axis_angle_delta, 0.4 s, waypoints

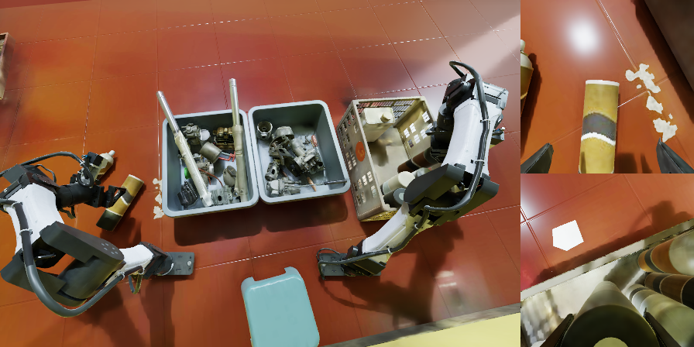R 328 -571 207, -17 -48 -86, -95 31 2, 56. L 225 472 130, 46 -19 -86, -32 -95 4, 87. Camera 6 4 818, 37 -2 -93, 1 -100 2

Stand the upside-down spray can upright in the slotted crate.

right position: -1.0 -1.4 1.5; rotation: -0.91 0.08 -0.41 4.8; gripper: 1.6
left position: -0.5 -0.1 -4.0; rotation: -0.07 0.40 -0.92 3.2; gripper: 8.8
